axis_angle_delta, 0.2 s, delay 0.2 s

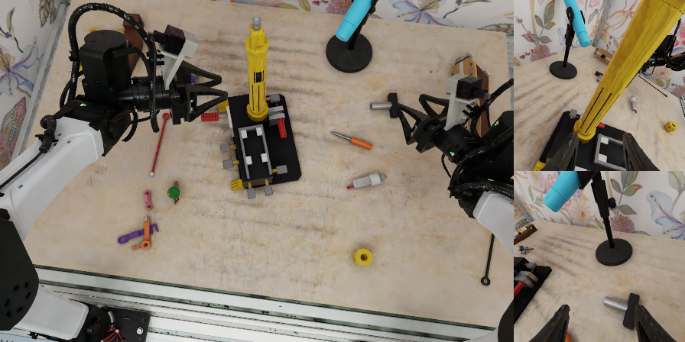R 500 -262 121, 75 59 -31, 54 -81 -24, 60. L 447 112 198, 34 -91 -25, -83 -41 37, 42. Camera 159 1 764, 25 4 -97, 13 -99 -1

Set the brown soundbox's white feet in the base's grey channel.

right position: -0.2 -6.1 -0.1; rotation: -0.35 0.56 -0.75 10.1; gripper: 6.1
left gripper: 4.1
